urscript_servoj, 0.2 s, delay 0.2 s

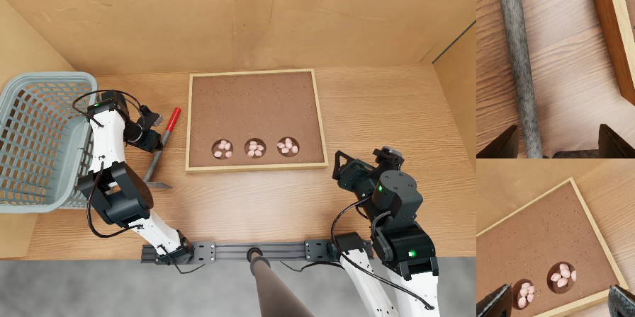R joints 9 34 51 -46 3 34, 228 -225 297, 87 7 -48, -19 -86 -47, 60. L joints 21 113 96 -74 11 45, 356 354 125, 4 -19 -98, -37 -91 16, 49. Camera 33 38 893, 33 3 -94, -2 -100 -4
servoj([0.1497, 0.5878, 0.8921, -0.8024, 0.0451, 0.5985]) # right
rq_move(93) # right
servoj([0.3672, 1.9754, 1.6735, -1.2919, 0.1877, 0.7786]) # left
rq_move(122) # left

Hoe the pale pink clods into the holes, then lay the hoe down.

servoj([0.3499, 1.9376, 1.6705, -1.3079, 0.1661, 0.7226]) # left
rq_move(121) # left
